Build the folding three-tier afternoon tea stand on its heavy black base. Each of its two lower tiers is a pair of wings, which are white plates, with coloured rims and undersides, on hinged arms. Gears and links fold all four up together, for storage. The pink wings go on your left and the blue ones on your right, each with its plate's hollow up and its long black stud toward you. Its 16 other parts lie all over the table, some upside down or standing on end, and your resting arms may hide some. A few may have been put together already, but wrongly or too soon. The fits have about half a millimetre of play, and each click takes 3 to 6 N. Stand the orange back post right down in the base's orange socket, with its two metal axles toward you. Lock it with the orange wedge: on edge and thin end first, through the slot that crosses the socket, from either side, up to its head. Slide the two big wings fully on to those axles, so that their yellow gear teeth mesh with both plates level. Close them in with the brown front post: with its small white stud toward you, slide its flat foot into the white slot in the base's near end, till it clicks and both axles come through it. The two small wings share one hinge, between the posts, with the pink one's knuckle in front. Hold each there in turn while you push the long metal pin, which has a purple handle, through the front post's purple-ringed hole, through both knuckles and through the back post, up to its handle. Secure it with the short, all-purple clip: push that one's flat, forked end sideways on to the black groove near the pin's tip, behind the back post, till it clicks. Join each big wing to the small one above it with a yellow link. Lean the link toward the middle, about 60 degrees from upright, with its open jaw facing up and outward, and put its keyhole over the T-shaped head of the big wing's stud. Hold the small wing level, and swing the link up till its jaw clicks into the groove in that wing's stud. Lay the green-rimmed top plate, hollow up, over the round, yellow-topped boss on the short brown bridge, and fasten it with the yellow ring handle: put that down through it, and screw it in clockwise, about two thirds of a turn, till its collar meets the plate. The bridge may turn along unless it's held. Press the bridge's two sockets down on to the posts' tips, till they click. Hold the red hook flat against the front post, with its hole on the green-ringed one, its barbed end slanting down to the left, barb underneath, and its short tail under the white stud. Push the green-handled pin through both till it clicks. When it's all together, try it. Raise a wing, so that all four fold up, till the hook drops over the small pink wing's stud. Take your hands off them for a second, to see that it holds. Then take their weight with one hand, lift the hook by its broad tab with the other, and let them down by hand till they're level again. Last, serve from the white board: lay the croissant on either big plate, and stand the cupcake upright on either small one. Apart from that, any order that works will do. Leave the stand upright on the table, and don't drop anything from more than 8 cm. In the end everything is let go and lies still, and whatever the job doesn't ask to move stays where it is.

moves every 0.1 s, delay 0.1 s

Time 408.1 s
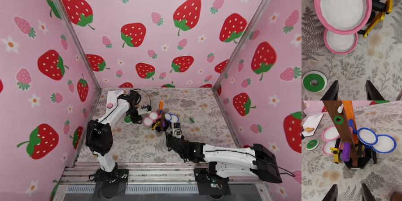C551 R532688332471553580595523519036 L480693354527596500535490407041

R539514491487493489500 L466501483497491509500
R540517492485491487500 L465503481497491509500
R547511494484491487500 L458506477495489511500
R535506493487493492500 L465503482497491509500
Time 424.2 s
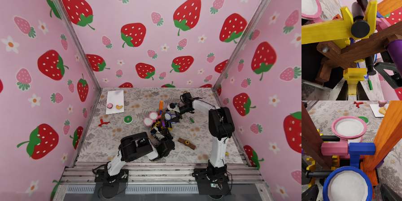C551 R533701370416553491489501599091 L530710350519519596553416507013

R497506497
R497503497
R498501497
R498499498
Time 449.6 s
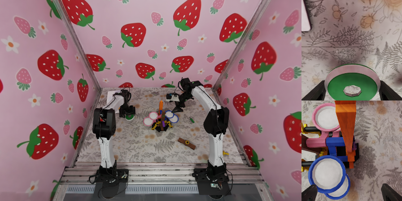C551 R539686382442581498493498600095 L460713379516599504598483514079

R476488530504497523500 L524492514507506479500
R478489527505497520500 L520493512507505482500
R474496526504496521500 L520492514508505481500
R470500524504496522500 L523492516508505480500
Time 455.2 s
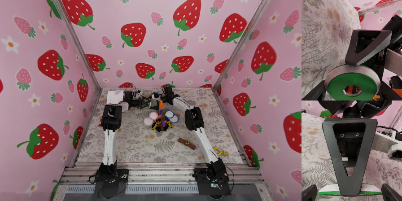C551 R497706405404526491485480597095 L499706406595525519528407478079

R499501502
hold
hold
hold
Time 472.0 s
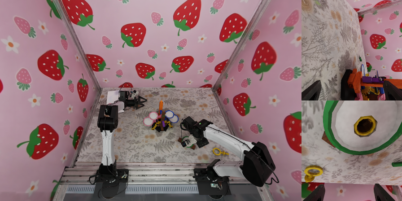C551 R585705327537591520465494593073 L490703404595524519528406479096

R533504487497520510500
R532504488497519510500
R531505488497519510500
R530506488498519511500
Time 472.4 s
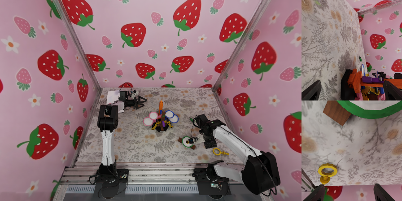C551 R598706323533594508491495599073 L490703404595524519528406479096

R528509487499518511500
R523511487500515510500
R515509491501510508500
R509509493502507507500
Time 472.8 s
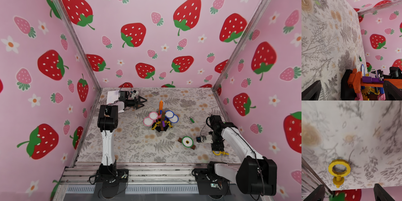C551 R609709317526597497515499599073 L490703404595524519528406479096

R506508495502505506500
R505508494502505505500
R504507496503504504500
R503506497503503503500
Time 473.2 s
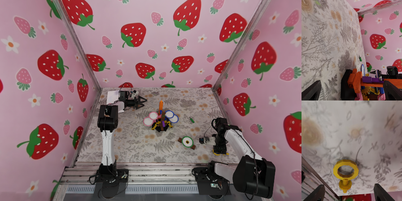C551 R612712314521598494523501597073 L490703404595524519528406479096

R503504499503503503500
R503504499503503503500
R503504499503503503500
R503504498502503503500
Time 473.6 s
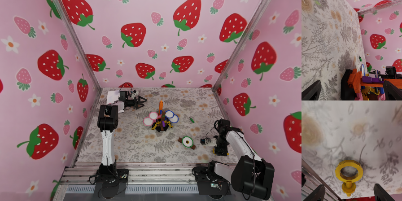C551 R614714312519598493527501596073 L490703404595524519528406479096

R501502500502501502500
R500500503503500502500
R499500503503499502500
R499499503
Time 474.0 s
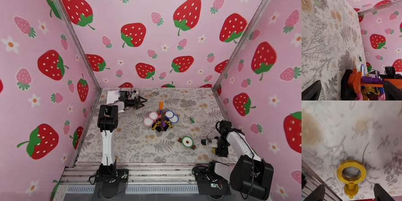C551 R615715311518598493529502596073 L490703404595524519528406479096

R499499503
R498499503
R499499502
hold
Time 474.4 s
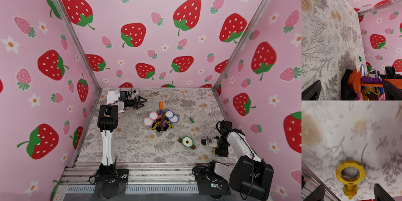C551 R614715311517598495528500596073 L490703404595524519528406479096

hold
hold
hold
R501506500
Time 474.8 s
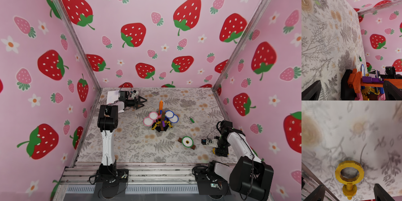C551 R614715312516599496528500596073 L490703404595524519528406479096

R501511500
R502512500
R502511501
R503509502
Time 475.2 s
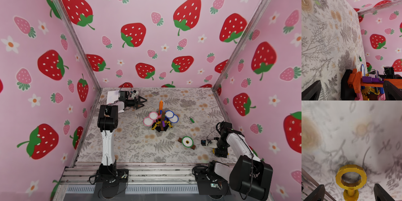C551 R614718311516599495528500596073 L490703404595524519528406479096

R502510502
R502510501
R502510501
R503509501
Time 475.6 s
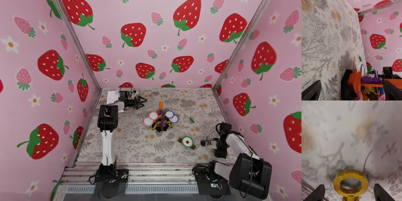C551 R615721311516599496528500596073 L490703404595524519528406479096

R502506502
R501503502
R501502501
hold
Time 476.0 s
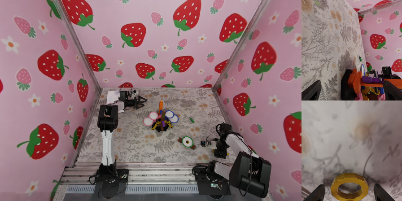C551 R615722311517599496529499596073 L490703404595524519528406479096

hold
hold
R500501499498501500460
R500501500499501500460
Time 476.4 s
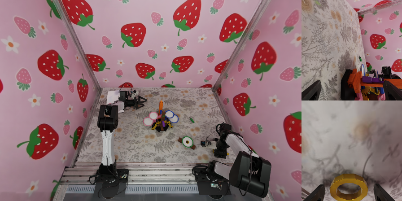C551 R615723311516599496528499596063 L490703404595524519528406479096

R500500500499501500460
R500500500500501500460
R500500500500500500460
R500500500500500500460
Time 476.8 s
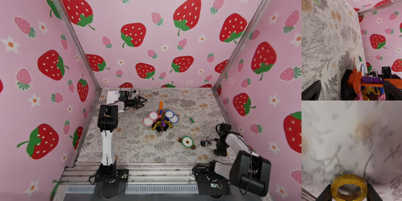C551 R615723311516599495528500596049 L490703404595524519528406479096

hold
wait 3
R499493500 L503490490502500502460
R499486501 L505480479504499505460
R498479501 L506470471506499507460
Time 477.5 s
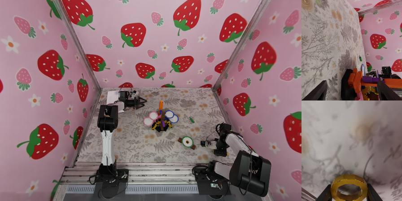C551 R615723311516599495528500596049 L490704403595525520529406480067

R499479502 L506467479508499506474
R491478505503501503490 L508465479509499506483
R483478505504501508490 L506472476507498507500
R476475508506501511490 L506474469505498508500
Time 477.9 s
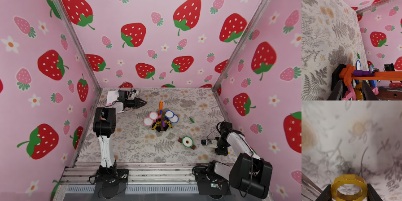C551 R614718312515599495529500596049 L492694395593529522534410474031

R480480507505501510490 L505478478505499506500
R476480507506501511490 L506476478506498507500
R472480508506502513490 L507478475506498508500
R468476511508502515490 L509477468505497509500
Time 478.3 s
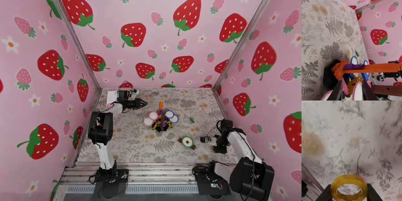C551 R609713314505600500530499596049 L493686387591534525540413470031

R475480510507502512490 L507479477505498507500
R474480509507502513490 L508479478506498507500
R471479509507502514490 L508482476505497508500
R467475512509502516490 L511482469504497510500
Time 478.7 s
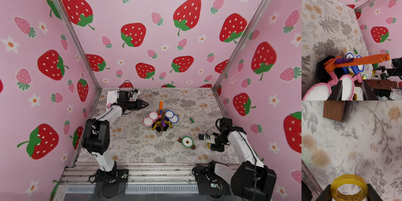C551 R601709317494600505531497595049 L496678378588538528546418466031

R474478511508502513490 L509483476504497507500
R473478511507502514490 L510483478506497508500
R471477511508502515490 L512488477505496509500
R467473513509502517490 L516487471505495510500
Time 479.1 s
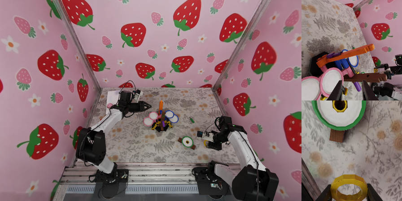C551 R594704319482598510533496594049 L501671370585542531552424461031

R474477511508502513490 L512488478504496508500
R473476512508502514490 L512488480504494508500
R470475512509502515490 L515491481504493509500
R466471514510502517490 L520490476505493510500
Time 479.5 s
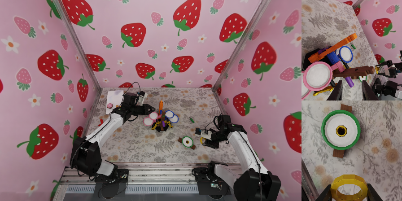C551 R587700322471594515535495594049 L507667361581547535558431457031

R473475512509502514490 L515490482504494507500
R471472516510503516490 L513491485504493507500
R467469519512503518490 L517492486505492508500
R467468519513502517490 L518491486505492508500
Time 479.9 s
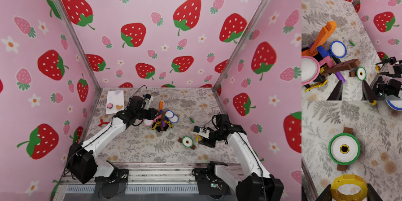C551 R579696323460589520537496593049 L514665352577552537564438454031

R464464521514503519490 L521485486507493506500
R462462522514503521490 L518481491508491505500
R465464521513503520490 L514482495508491504500
R463463521513503521490 L517484494507492504500
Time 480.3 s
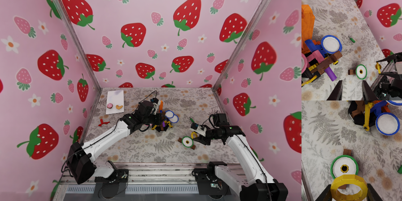C551 R570689327448581527539494592049 L523664344572557540569446452031

R462462521514503522490 L517486495507492504500
R465466519513502520490 L516489497506493504500
R465465519513503521490 L514493499504493504500
R463462521513503522490 L512495501504493504500
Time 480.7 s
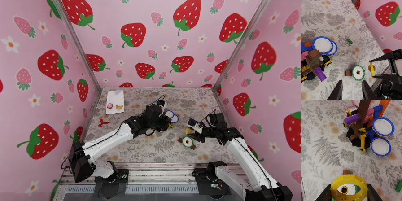C551 R560683331437569535543493590049 L529661339569558545572453450031

R466463519513502520490 L510495501503493503500
R468461519514502520490 L508494501503494502500
R472461519514503519490 L506494503503494501500
R474463516513502518490 L505494504502495500500
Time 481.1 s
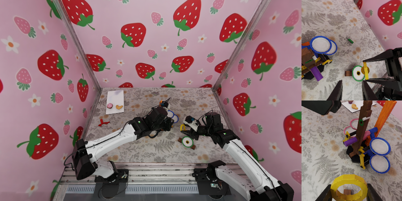C551 R550678334428557540545495589049 L532662338565559547576457450031

R478464516513503516490 L506494504502496500500
R483467514512503513490 L505494504502496500500
R490473512511503509490 L507493503502496500500
R495478510509502507490 L509494501502496500500
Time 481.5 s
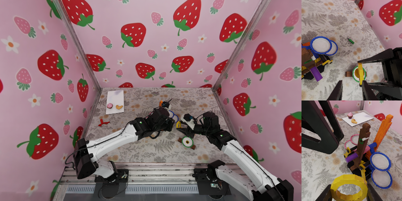C551 R544673337422546543547496588049 L533662337563560549577459451031

R498482508508502505490 L510494501502496500500
R498484506508501504490 L509494500502496500500
R498485506507501503490 L508494501502496500500
R499485506507501503490 L507493501502496500500
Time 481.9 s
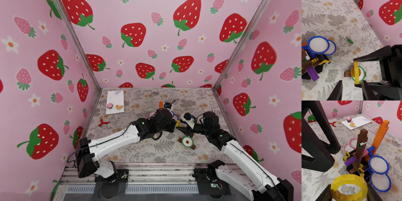C551 R543672338422543545548496588049 L536661336562560550577460451031

R499486505507501503490 L507494502502496500500
R499489503506501502490 L508494502502496500500
R500492502504501501490 L506495503502497500500
R500496501 L504495504502497500500
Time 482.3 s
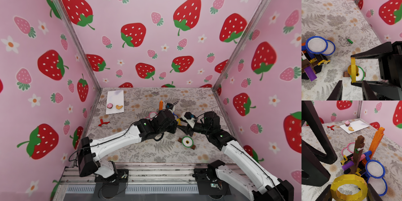C551 R543669339421539547549492587049 L537661335562560551578462451031

L502495505502497499500
L502495505501497499500
L503494504501497499500
L503494504501497499500
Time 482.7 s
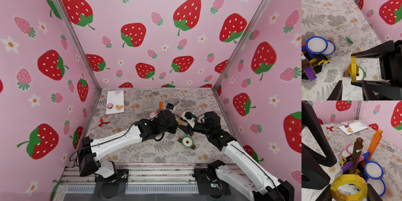C551 R543668339421539548549491587049 L538661335561561551579462451031

L502495503501497499500
L501498502
hold
hold
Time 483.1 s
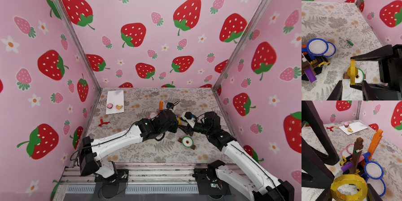C551 R543668339421539548549491587049 L538660336560560553579462452031

hold
hold
hold
hold
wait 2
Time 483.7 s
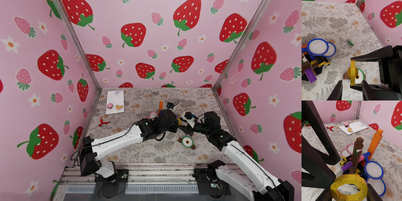C551 R543668339421539548549492587049 L538660336560560554580462453031

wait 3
L504502504
L506505508
L507505509
L507505509
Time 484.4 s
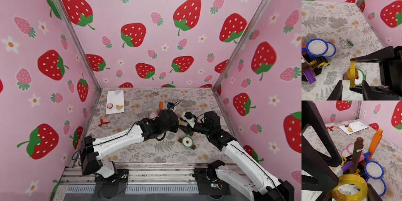C551 R543668339421539548549492587049 L539661336559560553580463453031

L507502508
L507500508
L507501509
L507502509
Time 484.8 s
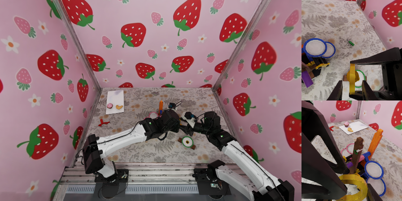C551 R543668339421539548549492587049 L541663337559561553580463453031

L506502509
L504500507
L503497505
L502497504
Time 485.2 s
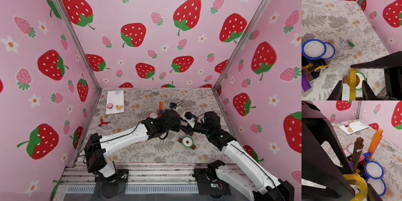C551 R543668339421539548549492587049 L542665339559561553581463454031

L502497503
L501499503
hold
hold
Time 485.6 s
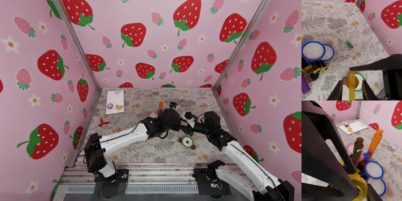C551 R543668339421539548549492587049 L543664340560560553580462453031

hold
hold
hold
L499501500500500500470
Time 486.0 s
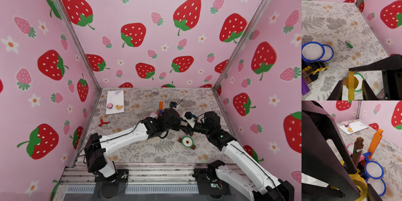C551 R543668339421539548549492587049 L543664340561559553579462452031

L499501500500500500470
L499501500500499500489
L500501499500500500494
L500501499500500500494
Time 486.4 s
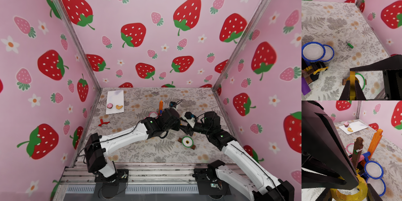C551 R543668339422539548549492587049 L543664340560559553579462452008

L500501499500500500494
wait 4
R499500499500499500524
R500500499500499500524
R500500499500499500521
hold
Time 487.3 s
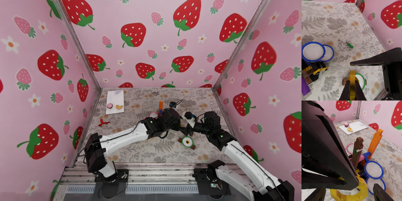C551 R543668339421539548549492587071 L543664340560559553579462452008

hold
hold
hold
hold
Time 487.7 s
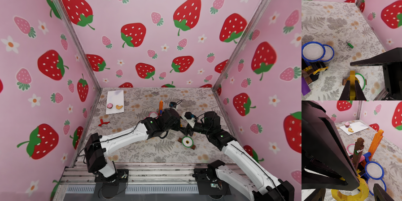C551 R543668339421539548548492587071 L543664340560559553579462452008

R507498497
R512496494
R514495492
R512494490
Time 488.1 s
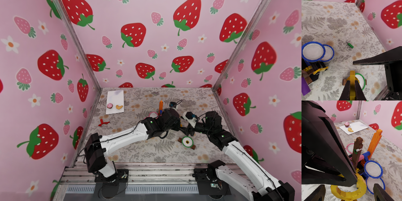C551 R545667339421539548549492587071 L543664340560559553579462452008

R510497489
R509499490
R508500491
R507500491
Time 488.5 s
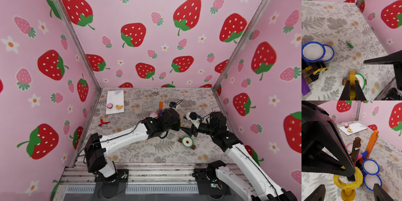C551 R548665337421538548549491587071 L543664340560559553579462452008

R508499492
R507499492
R505500494
R502501495
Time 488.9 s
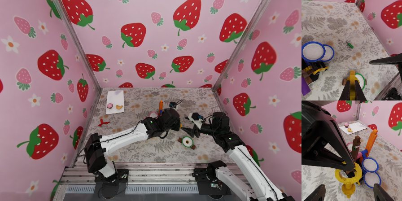C551 R550664335421538548549491587071 L543664340560559553579462452008

R501502496
R501502497
R501502498
R501501498
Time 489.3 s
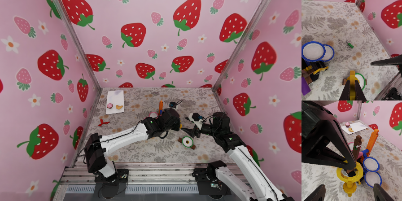C551 R551664335421538547548491587071 L543664340560560553579462452008

R501501498
hold
hold
hold
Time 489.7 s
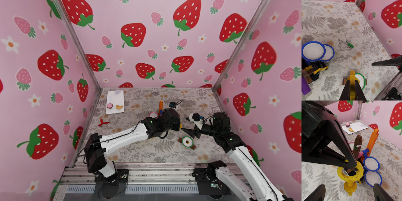C551 R551664334421539547548492587071 L543664340560560553580462452008

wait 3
R510504506495506497500
R520508511490511493500
R529510515486515490500
R533512516485516488500
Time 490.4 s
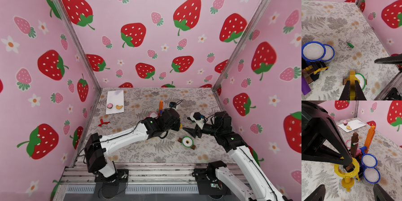C551 R554663336424542550553494585071 L543664340560560553580462453008

R534519515482517487500
R535522513481517486500
R535522512481517486500
R536519511482517486500
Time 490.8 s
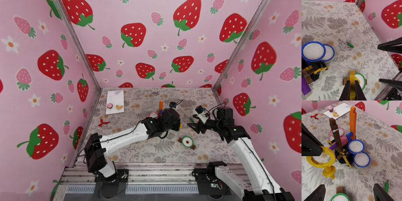C551 R563667342438558553566502575071 L543664340560560553580462453008

R536518511482517486500
R537519511481517485500
R537519510481517485500
R538519510481518485500
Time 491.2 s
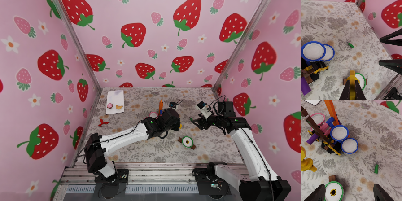C551 R573670347454573551577504564071 L543664340560560553580462453008

R536518508482517486500 L510508494501497504494
R535517507483517487500 L521517488502494509494
R529514504485515489500 L525521486502493511494
R520511500489511492500 L527532486501491514494
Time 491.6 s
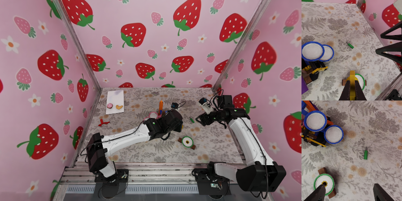C551 R582673351470585544586503551071 L546664338557560556581466453008

R513508497493507495500 L522538489501488517494
R508506496496504497500 L521536491502487517494
R506504497497503498500 L522537488503487518494
R505504498497503498500 L518537487503487518494
